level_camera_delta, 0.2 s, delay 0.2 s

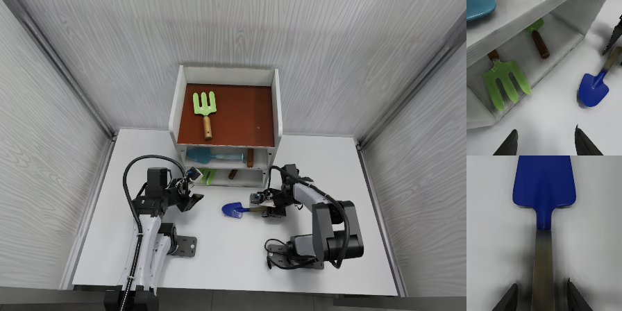R 140 960 308, -50 86 -3, -3 2 100, 46. L -116 856 340, 59 68 44, 64 -7 -76, 53. Camera 976, 2 87 50, 100 -2 0

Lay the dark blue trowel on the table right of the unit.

R500500500500500500485 L500500500500500500499
